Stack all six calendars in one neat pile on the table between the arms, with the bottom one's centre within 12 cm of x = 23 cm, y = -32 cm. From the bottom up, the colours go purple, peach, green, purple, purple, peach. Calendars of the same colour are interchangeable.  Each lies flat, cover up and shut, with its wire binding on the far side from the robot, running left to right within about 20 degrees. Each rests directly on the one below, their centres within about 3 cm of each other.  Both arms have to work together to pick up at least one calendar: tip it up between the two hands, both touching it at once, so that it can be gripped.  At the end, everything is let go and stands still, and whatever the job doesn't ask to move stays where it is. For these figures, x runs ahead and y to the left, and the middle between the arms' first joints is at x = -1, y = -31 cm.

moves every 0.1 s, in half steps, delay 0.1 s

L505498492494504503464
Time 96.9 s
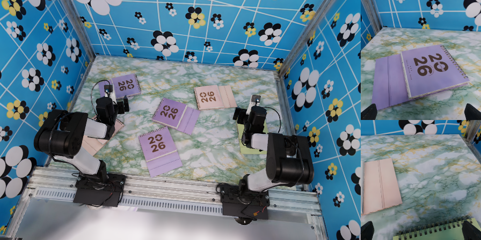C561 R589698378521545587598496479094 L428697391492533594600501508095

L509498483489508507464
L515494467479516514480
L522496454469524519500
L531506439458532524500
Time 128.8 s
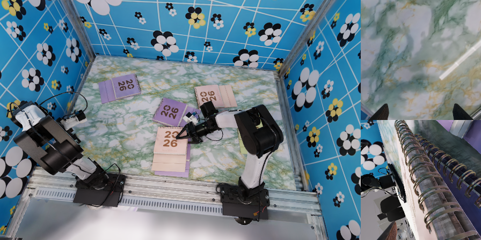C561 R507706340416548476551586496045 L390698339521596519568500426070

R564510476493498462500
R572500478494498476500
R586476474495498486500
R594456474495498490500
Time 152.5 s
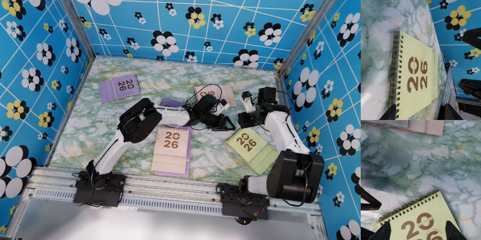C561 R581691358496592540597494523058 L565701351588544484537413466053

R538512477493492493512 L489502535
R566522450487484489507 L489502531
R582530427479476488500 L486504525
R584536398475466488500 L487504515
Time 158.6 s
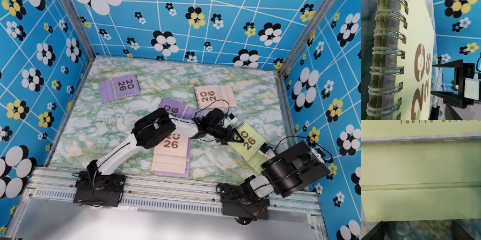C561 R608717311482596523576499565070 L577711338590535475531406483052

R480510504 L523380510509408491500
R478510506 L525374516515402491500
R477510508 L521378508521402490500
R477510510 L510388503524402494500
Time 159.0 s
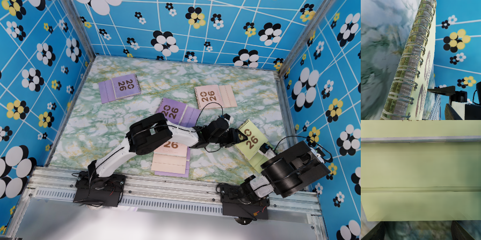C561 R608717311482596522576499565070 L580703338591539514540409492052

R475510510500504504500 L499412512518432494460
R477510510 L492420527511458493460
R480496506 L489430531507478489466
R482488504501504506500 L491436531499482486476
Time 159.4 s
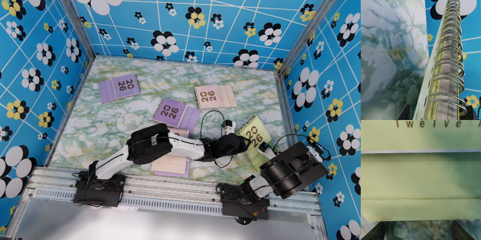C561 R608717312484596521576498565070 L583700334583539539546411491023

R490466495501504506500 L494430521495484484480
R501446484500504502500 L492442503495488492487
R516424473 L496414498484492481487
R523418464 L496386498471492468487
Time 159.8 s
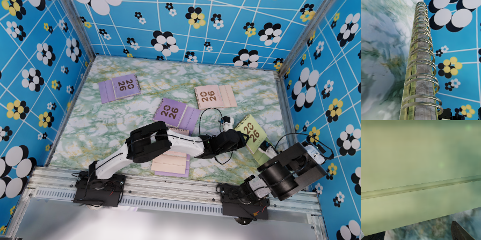C561 R608712311483596521577499564070 L582697338582538543543410496014

R517426460 L464388499473498468490
R509436461496496504500 L434390500481506469490
R495460470494494505500 L388402504487514471490
R490480481494494505500 L366404512491520469490
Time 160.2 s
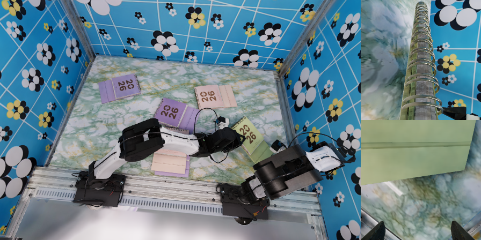C561 R613701307485596523578497562070 L574695336583542536543410507014

R489494487494494503500 L357404512493524466490
R493496491 L362398504495528464490
R499498492 L367394495499532462490
R501498494 L368400487501536462490
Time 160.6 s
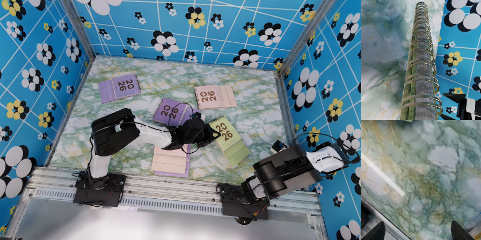C561 R612699305482596522577500564070 L547694340586545525543411513014

R503498494 L378410484501536466490
R503498494 L388420484503536468490
R503498494 L416426481506532471490
R503498494 L438434477508528473490
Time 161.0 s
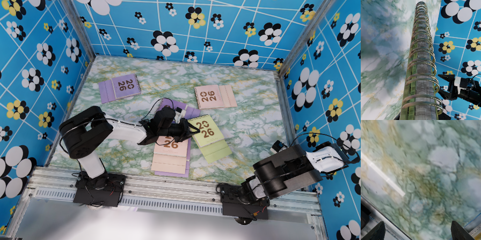C561 R612699305482596522577500564070 L525690341591540512538409515014

R503498494 L470442477510522477490
R503498494 L488450477510518481490
R502498496 L498452482513512483490
L499454488513506485490
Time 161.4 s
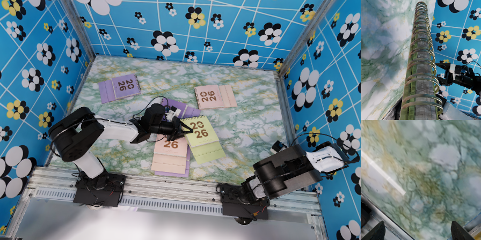C561 R612699305482596521577500564070 L519687340593536503535407513014

L499456494511504485490
L500456496511502485490
L500456496511502485490
L500456496511502485490
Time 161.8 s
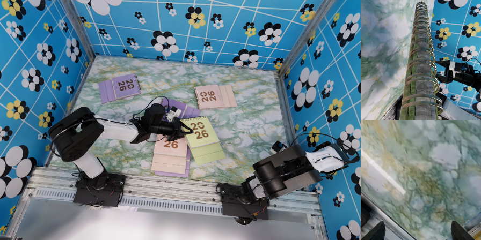C561 R612699304483596521577500564070 L519687339593536502535407512014

L500456496511502485490
L500456496511502485490
L500456496511500485490
L498456498511500485490
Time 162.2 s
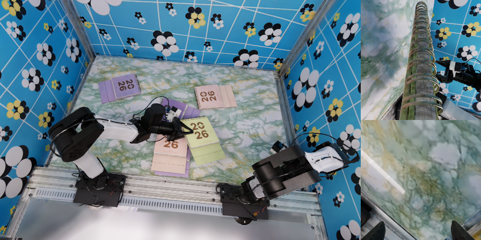C561 R612699304483596521577500564070 L519687339594535502535407512014

L500460498511500487490
L500466498509500487490
L500470498507500489490
L500470498507500489490
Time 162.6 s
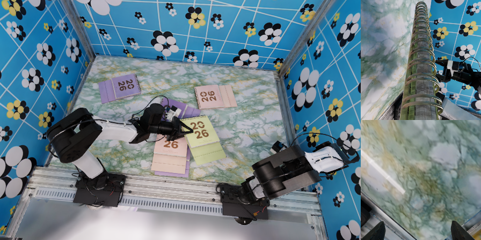C561 R612699304483596521577500564070 L518686339594534502534406511014

L500470500507500489490
L500470500507500489490
L500468500507500489490
L500470500507500489490
L500470500507500489490
L500470498507500489490
L500470500507500489490
L500470500507500489490
L500470500507500489490
R481502516500498500500 L482478498507508489490
R460504530500494500500 L464488497505518488490
R426508553500490502500 L433508494503532490490
R405514566500490502500 L413526487499546490490
R392518580500490504500 L408536476497554492490
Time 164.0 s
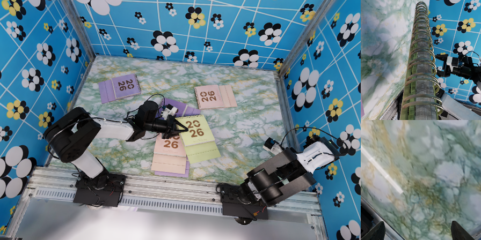C561 R604699310482597518569499572070 L511686341595531497531405509014

R391518588502496504500 L409548464494558495490
R390518596502500504500 L428544454492554497490
R387518604504502504500 L442528455491548493490
R385518610504504504500 L454516458491540493490
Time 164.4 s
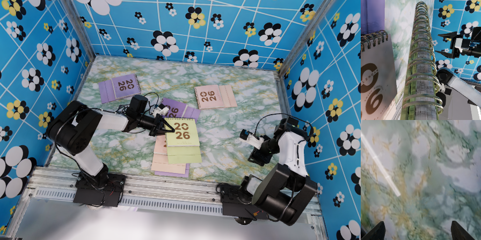C561 R584701323479597514555500584070 L498693343593531478532405502014

R384520616504504504500 L454516458487534493490
R386514626506504501500 L458514459486528495490
R383508637512502501500 L460510457482524496490
R380508639512500501500 L476520460482520496490
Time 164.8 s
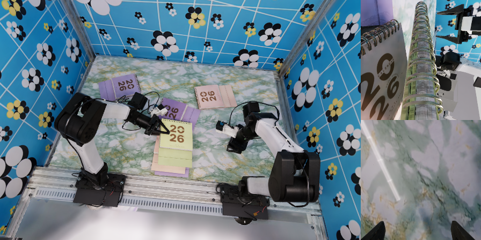C561 R563704336477597507545504589070 L492697342589531466531405495014

R377510635512496501500 L491532463481516494490
R386510624510496501500 L497532466479510494490
R395510611510496503500 L498526472482506496490
R419510587508498503500 L500516478487504507517
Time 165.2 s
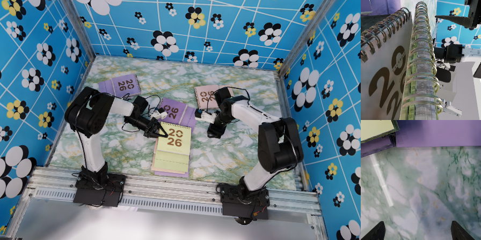C561 R543706354477597506537502593070 L490702341587527460527404495014

R438510570506498503500 L502508480487502515517
R466508545 L500506480489502533530
R484508529 L498500480490500545517
R495508516 L486506483493500555509
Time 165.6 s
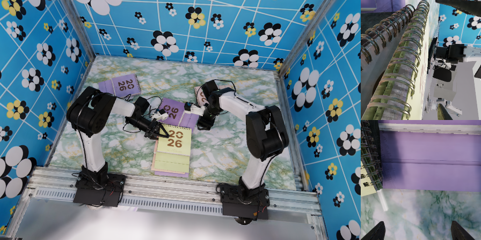C561 R534707362476597508533501594070 L491703340585533459534406494045

R495508516 L475518484491498561500
R495508516 L454530484489498563500
R495508516 L438532477487496563500
R495508516 L424520476486498547500
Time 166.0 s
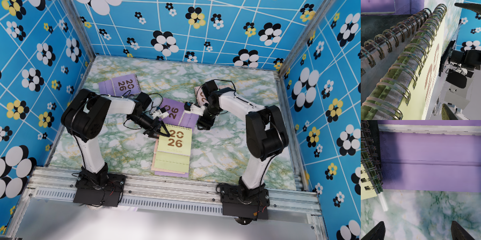C561 R534707362476597508533501594070 L490703341577550461551415492046

R495508516 L416510475487500533500
R495506514 L398488477486500523500
R497504512 L391466473486504519500
R499500510 L418454505497494510507
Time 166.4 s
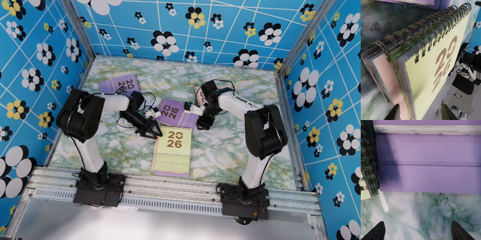C561 R533708363476597508535501594070 L479704343572559464561421494046

R499500508 L453450534508484499507
R499500508 L478460574519472490500
R499500506 L491472605527460484500
R499500506 L498486619528456479500
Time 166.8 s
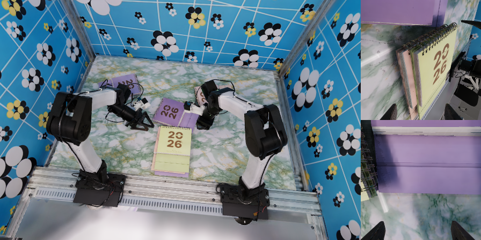C561 R533708363476597508535501594070 L471698352577561479560421491052

R499500506 L504494618528456475500
R499500506 L505506600524462476500
R499500506 L506512594522464478500
R501500506 L505518586518468480500
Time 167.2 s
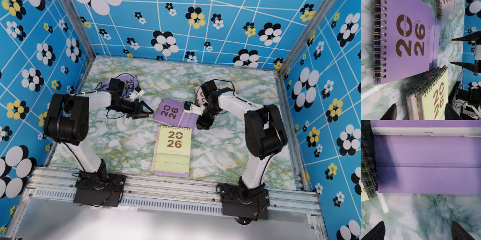C561 R533708363476597508535501594070 L471698370584554507554417487052

R500500504 L505526576515472483500
L503526556509478485500
L500524542505482488500
L498516524499488492500
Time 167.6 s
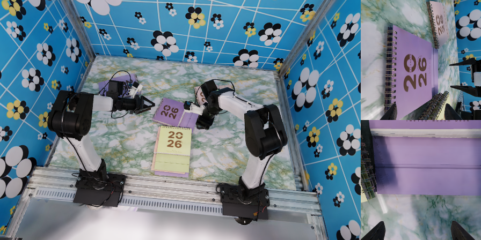C561 R533708364476597509535500594070 L472700381586545523549414484052

L497516510496492496500
L498518498492496499500
L497522492488496501500
L497524488486498501500
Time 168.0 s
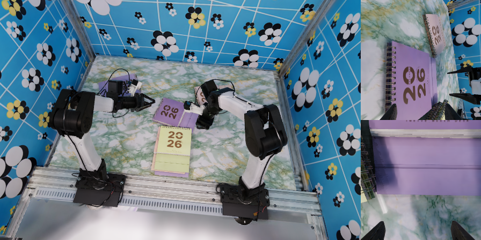C561 R533708364476597509535500594070 L472699385587541528547414481052

L497526486486498501500
L497526486486498501500
L497526486486498501500
L497526486486498501500
L497526486486498501500
L497526486486498501500
L497526488488498501500
L497520490490498501500
